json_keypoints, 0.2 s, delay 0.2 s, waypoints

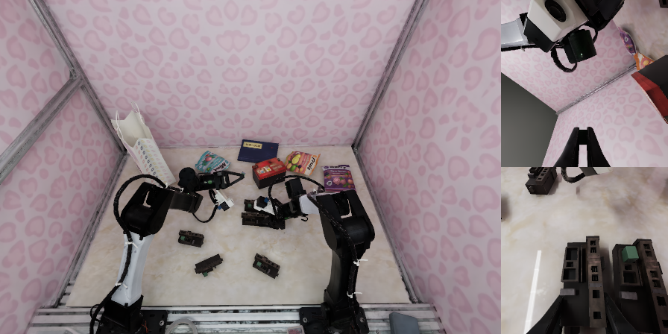R 340 -100 17, 5 79 -61, 100 -8 -2, 41. L 440 -23 161, 7 -99 14, 66 -6 -75, 10. Camera -121 -61 880, 65 0 -76, -1 -100 -1
{"right": {"points": [333.1, -194.5, 90.2, 309.1, -97.1, 17.6, 369.9, -102.0, 16.6]}, "left": {"points": [431.3, 95.4, 144.0, 449.7, -24.0, 149.8, 430.1, -22.2, 172.3]}}

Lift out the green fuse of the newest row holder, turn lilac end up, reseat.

{"right": {"points": [326.5, -198.5, 77.6, 321.4, -110.3, -4.2, 341.3, -112.6, -5.5]}, "left": {"points": [430.5, 96.7, 147.4, 447.7, -21.8, 159.3, 434.2, -20.7, 173.9]}}
